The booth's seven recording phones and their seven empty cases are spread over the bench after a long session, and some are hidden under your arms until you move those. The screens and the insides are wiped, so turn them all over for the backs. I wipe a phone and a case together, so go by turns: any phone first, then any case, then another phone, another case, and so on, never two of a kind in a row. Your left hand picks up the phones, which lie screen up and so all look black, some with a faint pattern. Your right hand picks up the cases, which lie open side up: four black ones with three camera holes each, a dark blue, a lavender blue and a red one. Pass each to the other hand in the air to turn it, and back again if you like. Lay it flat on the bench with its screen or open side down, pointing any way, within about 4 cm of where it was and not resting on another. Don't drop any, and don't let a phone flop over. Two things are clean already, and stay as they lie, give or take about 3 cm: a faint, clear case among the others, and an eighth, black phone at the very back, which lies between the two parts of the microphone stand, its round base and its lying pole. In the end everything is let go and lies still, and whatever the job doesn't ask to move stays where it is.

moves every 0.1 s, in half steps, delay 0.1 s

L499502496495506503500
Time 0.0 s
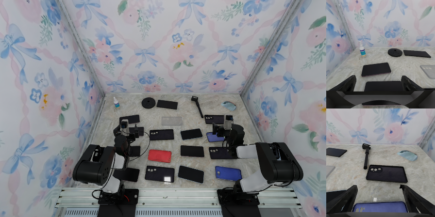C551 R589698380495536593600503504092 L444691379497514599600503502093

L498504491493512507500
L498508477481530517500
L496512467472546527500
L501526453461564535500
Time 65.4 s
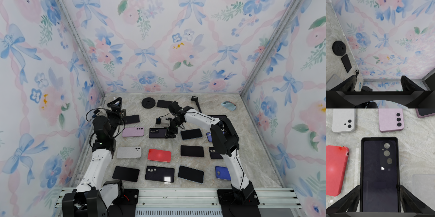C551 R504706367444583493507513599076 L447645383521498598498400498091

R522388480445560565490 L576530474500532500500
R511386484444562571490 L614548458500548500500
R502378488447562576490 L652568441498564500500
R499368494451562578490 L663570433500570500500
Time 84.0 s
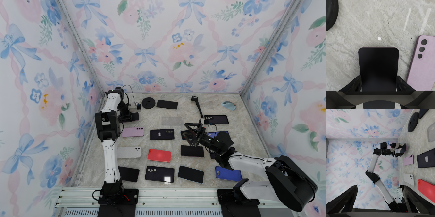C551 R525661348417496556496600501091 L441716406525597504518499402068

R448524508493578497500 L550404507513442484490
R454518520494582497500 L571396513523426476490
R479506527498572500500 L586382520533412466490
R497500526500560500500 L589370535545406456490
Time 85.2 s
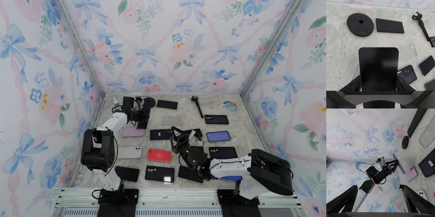C551 R510663346451498587496600500091 L472697394543573553590467474068

R496506499 L588370521531456390490
R498506500 L586358508530464386490
R498504498 L581344489526472383490
R500504500 L578334474525480380490
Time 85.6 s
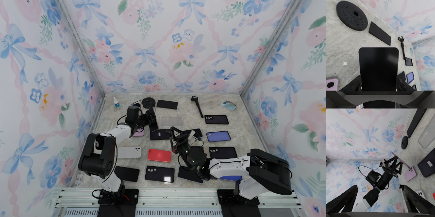C551 R510664346451499587497600500091 L484696390554553565571430499068

R500504500 L569328456523488380490
R500504500 L560326442520496382490
L545334447521502398490
L535340456524504415490
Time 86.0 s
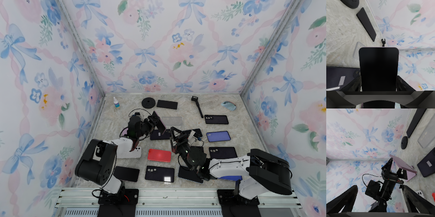C551 R510664346451499587498600500091 L495689381565529570529405512068

L522352480530504440490
L514370490534504460490
L508386500533504474490
L506400499534504480490
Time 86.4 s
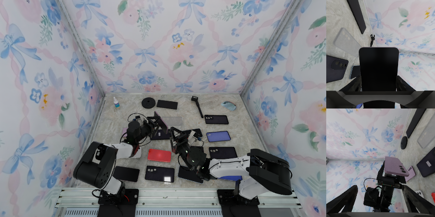C551 R510664346451499587498600500091 L498681377569514571505401514068

L505408497531504486490
L505412497533502488490
L502420498530502489490
L502436500526502491490
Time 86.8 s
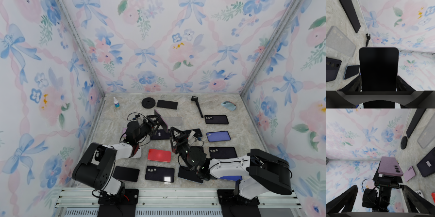C551 R510664346451499587498600500091 L498674377570506571500400507068

L504456501517502495490
L502472502511500496490
L501482504506498499490
L501488504
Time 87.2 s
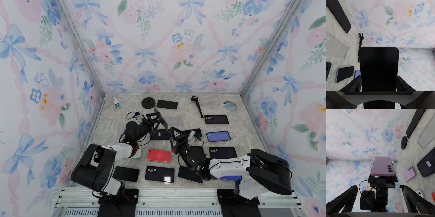C551 R510664346451499587498600500091 L499669377571500571498400501068

L501492504
L499494504
L497498504
hold
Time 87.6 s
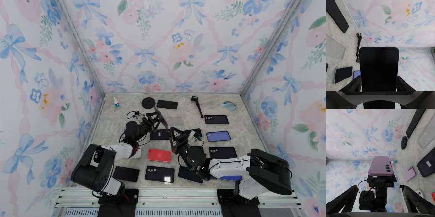C551 R510664346451499587498600500091 L499668377571498570498400500068

L500504502
L500504502
L500504502
L498504502
L498506502
L500506500
L500504500
L500504500
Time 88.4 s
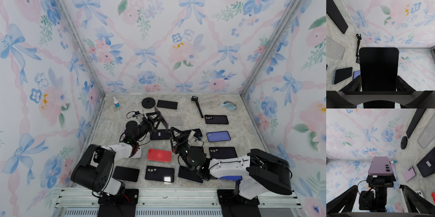C551 R510664346451499587498600500091 L499667377571498571498400499068

hold
hold
hold
hold
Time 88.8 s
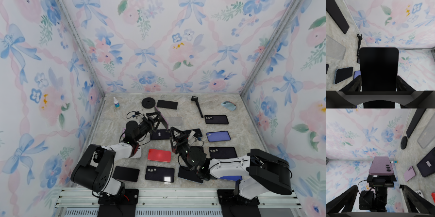C551 R510664346451499587498600499091 L499668377571499571498400500068

hold
R496502511
R490502522
R481502535498500500500
R475498546
R481494535
R486498520
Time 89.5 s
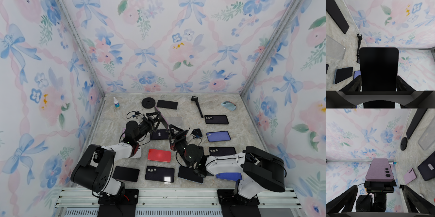C551 R507665351452500588499600499091 L499668377571499571498400500068

R493500507
R493498505
R495498505
R497498506
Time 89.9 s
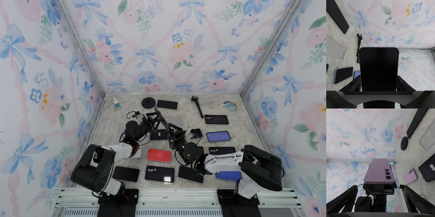C551 R507665352451500587499600499091 L499668377571499571498400500068

R497498506
hold
R494500511
R490502519
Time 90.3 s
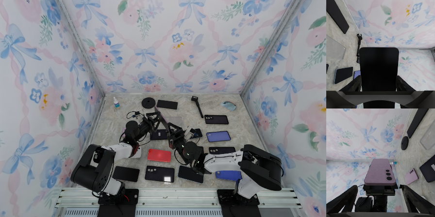C551 R506665353451500587498600499091 L499668377571499571498400500068

R481500537
R473500548
R474500542
R478502528
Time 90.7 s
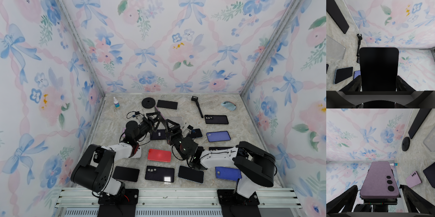C551 R503665359452500588498600499091 L499668377571499571498400500068

R488502512
R493500503
hold
hold
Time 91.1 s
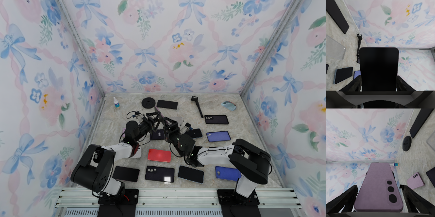C551 R501665362451501587498600498091 L499668377571499571498400500068

hold
hold
R500498500500502500460
R500498500500502500460
R500498500500502500460
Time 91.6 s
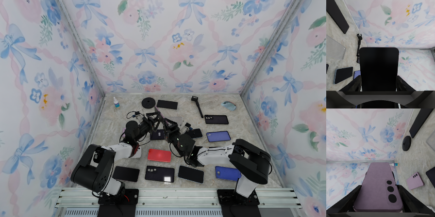C551 R501665362451501587498600498070 L499668377571499571498400500068

R500500500500500500460
R500500500500500500460
R500500498500500498460
R500500500 L500500500500502498525
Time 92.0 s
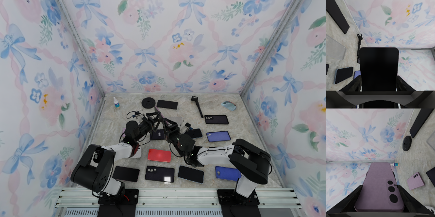C551 R501665362451501587498600498068 L499668377571499571499400500068

L498500500500502498525
L493500497500500498522
R500492498 L485510491
R498490498 L464510473
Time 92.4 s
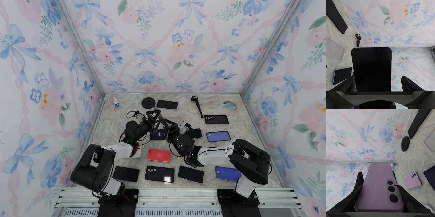C551 R501666362451503587500600497068 L499667377571497571498400498091

R500492500 L441512454
R504494503514502478490 L429514446
R504496501526502458490 L432522449494502501500
R504492501547502421490 L460540462487506504500
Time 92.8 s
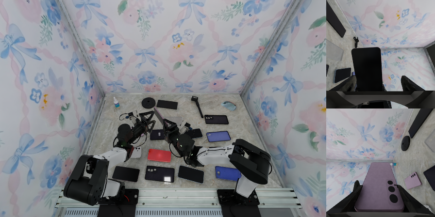C551 R500666362451503587505600500068 L490662372569492572496400493091

R504490501565502394490 L482554474481508505500
R504490501577500374490 L499558484479508504500
R502490500583500363490 L500560488479506504500
R502490500586500357490 L498560491477502504500
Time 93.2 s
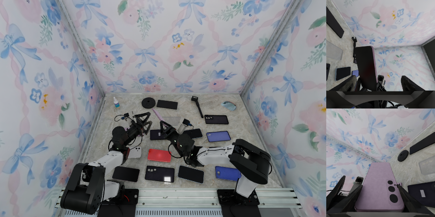C551 R499667361451503587557576530068 L487660369570490570496401490092

R502490500587500354490 L497558493479502504500
R502490500587500352490 L495558493479500504500
R502488500587500352490 L497550495481500503500
R502488500589500352490 L498534500487500502500
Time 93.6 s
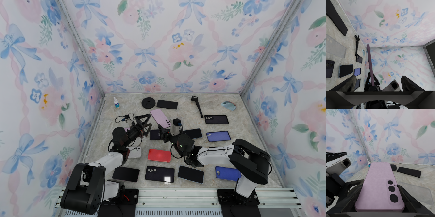C551 R499669361450503587586514549068 L487664368571494570497400495092

R502486500589500354490 L498518502494500501500
R502484500589500354490 L500510502
R502484500589500354490 L500506502
R504484501585500361490
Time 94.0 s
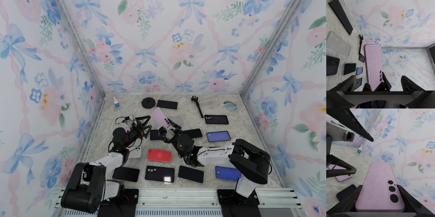C551 R499672361450504587565435540068 L486667368571497571497400499092

R502484500579500370490
R502484500561500404490
R502486500545500433490
R504484501527500464490
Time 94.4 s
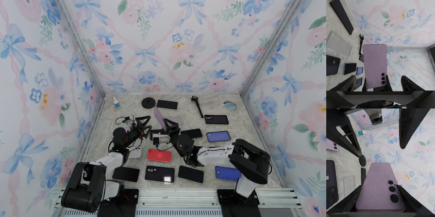C551 R501672362450505587512401512068 L486668368571498571498400499092

R502484500517500483490
R502484500511500496490
R502484500506500501490
R502484500505500505490
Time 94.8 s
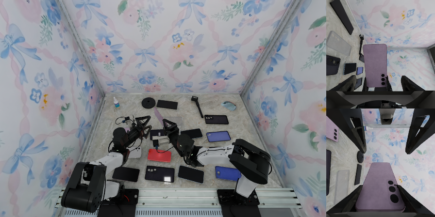C551 R501672362450505587498400504068 L486668368571498571498400500092

R502484500505500507490
R502484500503500507490
R502484500503500507490
R502486500503500507490
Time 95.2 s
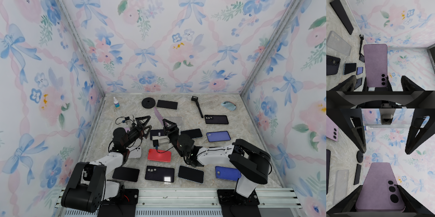C551 R501672362450504587497400503068 L486668368571498571497400500092

R502488500503500507490
R502492500
R502496500
hold
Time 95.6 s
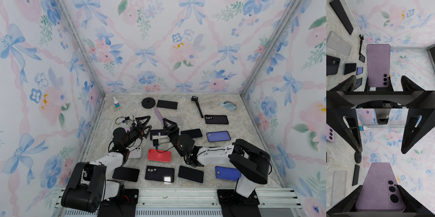C551 R501670362450501587500400502068 L486668368571498571497400499092

hold
R500504498
R500504498
R500504498
R500504498
R500504498
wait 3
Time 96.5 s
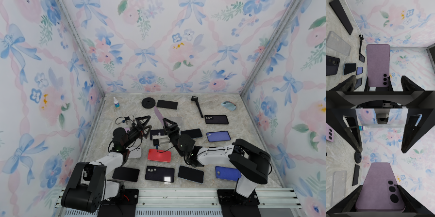C551 R502670362451501587501400502068 L486668368571497571497400499092

hold
L511502506
L522502514498498500500
L538502527
L549494540500496498500
L537484540502492498500
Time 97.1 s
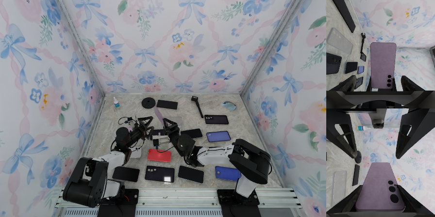C551 R502670362451501587501400502068 L490671369572501570498400503092

L520478532505492497500
L502476521507492497500
L499482516504494499500
L500484512504496499500
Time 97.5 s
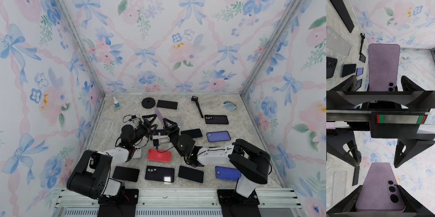C551 R502671362451501587501400502068 L494671372571501571498400503092

L502484511504496499500
L502484511
L502484511
L512486514
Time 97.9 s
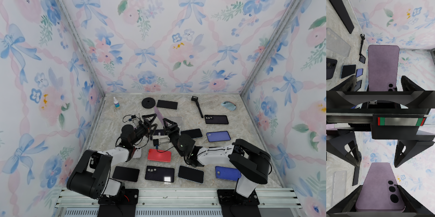C551 R502671362451501587501400502068 L494670373570500572498400502092

L519492516
L525498517
L523498517
L512496510
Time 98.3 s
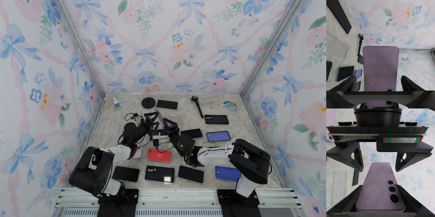C551 R502671362451501587501400502068 L497669375570499571497400502092

L505496507
L500498502
hold
hold
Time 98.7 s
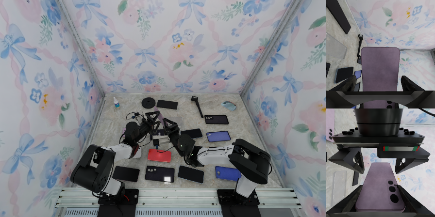C551 R502671362451502587501400502068 L498669376569499572497400501092

hold
L502498500500500500460
L500500500500500500460
L500500500500500500460
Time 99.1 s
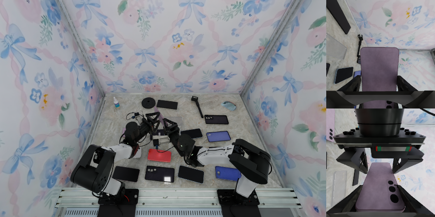C551 R502671362451502587500400502068 L498669377569499572497400501071

L500500500500500500460
L500500500500500500460
L500500500500500500460
R500498500500500500524
